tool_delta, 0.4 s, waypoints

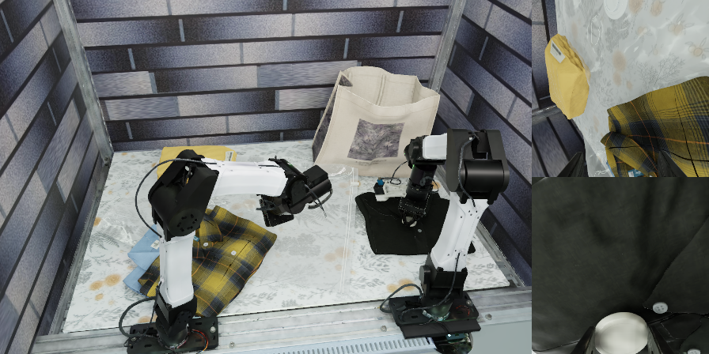R 410 835 821, 0 100 -2, 46 2 89, 39. L -3 734 771, -33 67 66, 28 74 -61, 56. Camera 874, 0 64 77, 100 0 0

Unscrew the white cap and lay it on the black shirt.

R496500506499500499517 L500500500499499499501
